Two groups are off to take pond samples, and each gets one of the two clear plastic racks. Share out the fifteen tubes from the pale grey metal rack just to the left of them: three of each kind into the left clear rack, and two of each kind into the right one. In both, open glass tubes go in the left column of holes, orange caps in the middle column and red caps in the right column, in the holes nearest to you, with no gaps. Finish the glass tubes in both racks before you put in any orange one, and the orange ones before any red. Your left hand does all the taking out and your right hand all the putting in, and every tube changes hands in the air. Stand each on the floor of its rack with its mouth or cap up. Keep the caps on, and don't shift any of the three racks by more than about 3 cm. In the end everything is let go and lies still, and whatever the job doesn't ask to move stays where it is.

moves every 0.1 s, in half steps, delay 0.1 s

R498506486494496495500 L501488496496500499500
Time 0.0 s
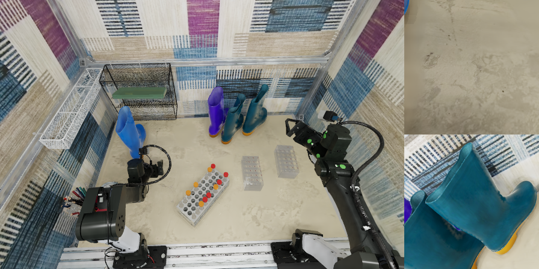C551 R582644375482528594581559498093 L430706374506552585600490500093

R495514474487492488500 L500476493493500500500
R491514456482486481460 L499444494
R488502440481482475460 L500410503
R490492434482482474461 L500398507
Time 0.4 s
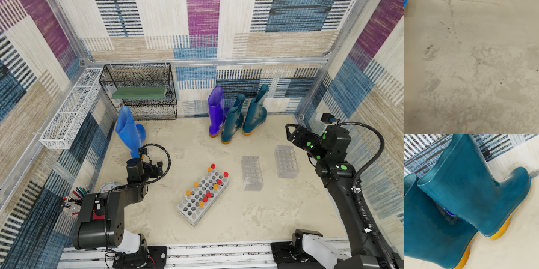C551 R581648372481536591584555496064 L431703372506555583599490500093

R489492432481480473482 L500402503
R489502432479480471491 L500414497
R491508433476480472500 L500418493493500500500
R491510448480484480500 L500442493493500500500
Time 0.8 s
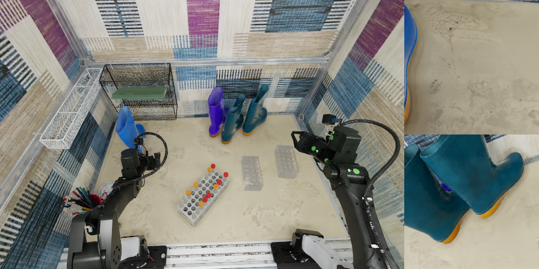C551 R580646363479545587590543499036 L430687374506553585599490500093

R493508447482484481500 L507438490494506501500
R492506444481484478500 L514432485493512502500
R491502436481482475500 L518410483496516505500
R491496448487486480500 L517420488500514503500
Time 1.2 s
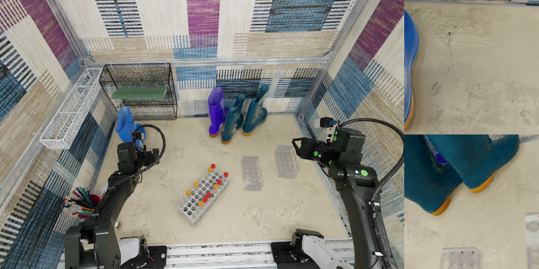C551 R580648355478556580594534502036 L431678373507556583600490498093

R493502440484484478500 L528428476501524506460
R494506432478484473500 L538440466495534506460
R496504436479484474500 L538442466497536508460
R496502426477482470500 L545444461500542510475
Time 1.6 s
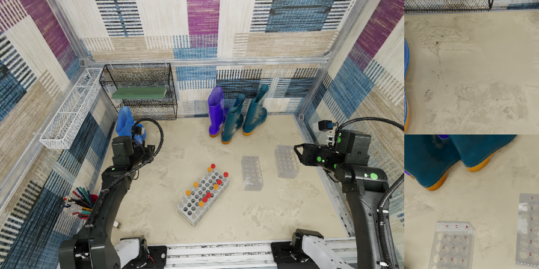C551 R579647347479563575597525506036 L435668370514557581599492488049

R494510415470480467500 L548462453499546512485
R492508414471480465500 L554478445494552511500
R493508417473480467500 L558482444494556511500
R498512436477486475500 L560480440496558512500
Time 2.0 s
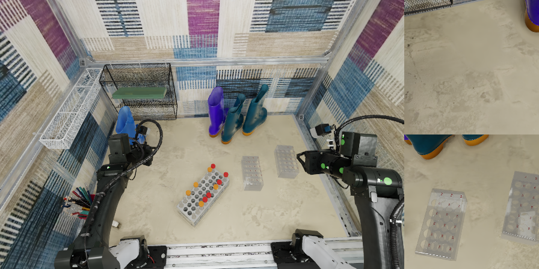C551 R578645337482572567598511514036 L442665364528561575595496468030

R502512454483492482500 L562480439496558512500
R503508472488496489500 L563480437498560513500
R503506482493498492500 L564480436497560510500
R501500488496498495500 L567484435494562511500
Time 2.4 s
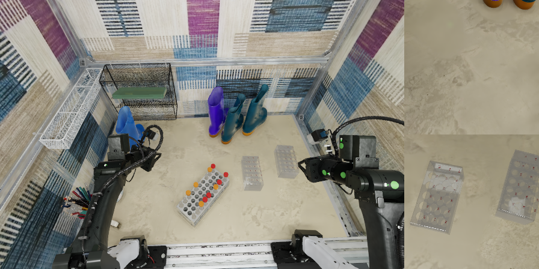C551 R578646331485578561598505518036 L449664356541566563584500446030

R502498491 L565488434493560510500
R500498493 L564492436493560510500
R501498496 L562496434490560510500
L561494433490560510500
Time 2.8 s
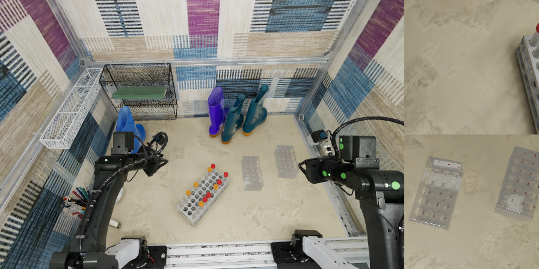C551 R578647330486579560598504518036 L458663347552571548566503425030

L561492433491558508500
L555492434491554508500
L549492439491548506500
L539492449492542504500
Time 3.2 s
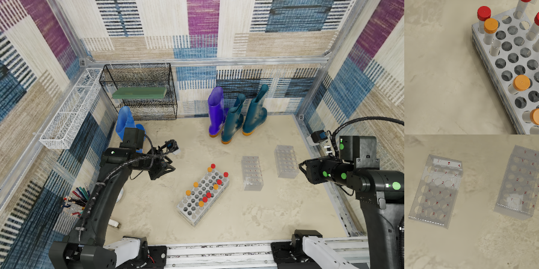C551 R578646329486579559598503519036 L467664339557576530543503410030

L526492462493528500500
L523490467494524498500
L523488470494522498500
L526486472497522498500
